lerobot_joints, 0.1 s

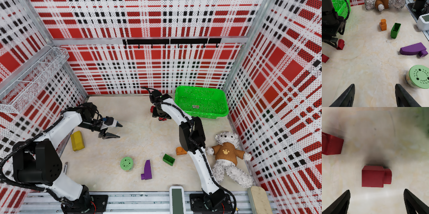R joints 29 141 129 -64 11 36, 484 -78 60, 29 -5 -95, -16 -99 0, 79. L joints 1 97 76 -69 58 100, 306 163 175, 0 -85 -53, -99 9 -13, 57. Camera -52 -69 805, 64 0 -77, -1 -100 -1
{"right_j1.pos": 28.8, "right_j2.pos": 140.8, "right_j3.pos": 129.0, "right_j4.pos": -64.4, "right_j5.pos": 11.2, "right_j6.pos": 36.1, "right_grip.pos": 85, "left_j1.pos": 0.7, "left_j2.pos": 97.2, "left_j3.pos": 75.6, "left_j4.pos": -68.5, "left_j5.pos": 58.2, "left_j6.pos": 100.3, "left_grip.pos": 62}

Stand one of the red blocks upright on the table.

{"right_j1.pos": 28.8, "right_j2.pos": 140.3, "right_j3.pos": 128.4, "right_j4.pos": -64.6, "right_j5.pos": 11.2, "right_j6.pos": 36.3, "right_grip.pos": 84, "left_j1.pos": 0.8, "left_j2.pos": 96.8, "left_j3.pos": 75.6, "left_j4.pos": -70.3, "left_j5.pos": 59.7, "left_j6.pos": 100.5, "left_grip.pos": 61}
